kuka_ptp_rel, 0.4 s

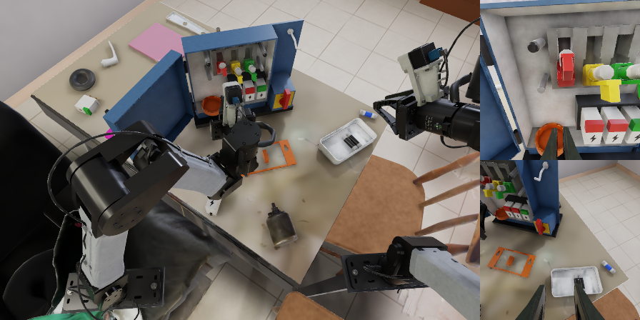R joints -4 53 55 -42 -24 -18, 283 -264 251, 74 35 -58, 43 -90 0, 30. L joints -52 116 52 61 -63 0, 392 51 148, 98 19 -2, 19 -98 -4, 7. Camera -60 53 693, 46 -5 -88, -6 -100 2

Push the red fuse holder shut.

R: GRIP(30.4)
L: PTP_REL {A1 2.44, A2 -2.75, A3 4.09, A4 -7.04, A5 2.45, A6 0.14}
L: GRIP(6.7)
